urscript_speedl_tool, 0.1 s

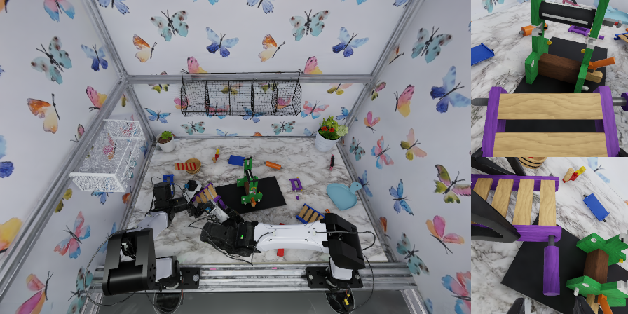R -43 725 319, -21 53 82, 74 -46 49, 36. L -126 762 398, 83 32 45, 50 -8 -86, 83. Camera 881, 0 78 63, 100 0 0

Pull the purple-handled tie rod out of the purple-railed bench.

speedl(in_tool([0.005, 0.002, -0.002, 0.00, 0.00, 0.00]), a=5) # right
rq_move(156) # right
speedl(in_tool([0.000, 0.000, 0.000, 0.00, 0.00, 0.00]), a=5) # left
rq_move(142) # left
